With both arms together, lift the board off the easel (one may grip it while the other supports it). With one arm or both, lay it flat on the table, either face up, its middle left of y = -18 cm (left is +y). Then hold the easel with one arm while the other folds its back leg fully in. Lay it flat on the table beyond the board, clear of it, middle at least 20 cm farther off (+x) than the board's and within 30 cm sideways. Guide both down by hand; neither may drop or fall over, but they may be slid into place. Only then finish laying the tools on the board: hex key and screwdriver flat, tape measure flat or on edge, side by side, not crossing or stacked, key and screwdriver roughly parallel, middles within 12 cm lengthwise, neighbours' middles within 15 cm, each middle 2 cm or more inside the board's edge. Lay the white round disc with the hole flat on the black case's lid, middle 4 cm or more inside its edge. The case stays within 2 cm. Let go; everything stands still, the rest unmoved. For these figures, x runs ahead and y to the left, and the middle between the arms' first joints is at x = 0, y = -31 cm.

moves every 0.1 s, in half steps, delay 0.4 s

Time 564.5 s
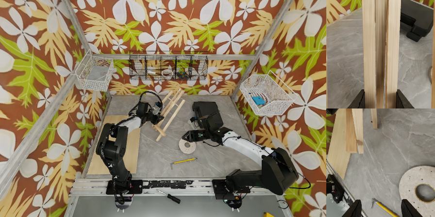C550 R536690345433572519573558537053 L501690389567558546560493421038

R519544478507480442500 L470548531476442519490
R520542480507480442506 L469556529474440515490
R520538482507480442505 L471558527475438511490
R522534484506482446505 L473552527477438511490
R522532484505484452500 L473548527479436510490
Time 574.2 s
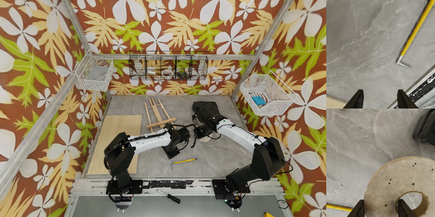C550 R560696355493597524592498539043 L514702324499600505547505412045

R528498574498510500490 L532508486492520501500
R530498576498510500490 L515502492494510501500
R530498574498510500490 L501498494496504502500
R532498574498512500490 L499498494
R530500574496512500490 L499498494
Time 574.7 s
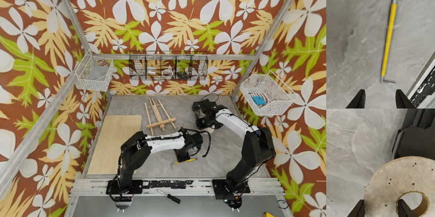C550 R566695370496597522596497529043 L529706319499600502525502403041

R530500570496512500490 L499498494
R532502570496512502490 L498498496
R531502562496514502490
R530502556496512502490
R522502541494510501490
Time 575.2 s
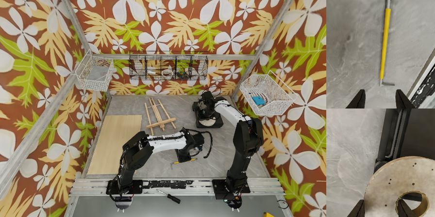C550 R571695387498597523598497519043 L530706319499600501522501402041

R519504530494510499490
R516504522494508499490
R516504518494508501490
R516504516494508501490
R517504514494508501490
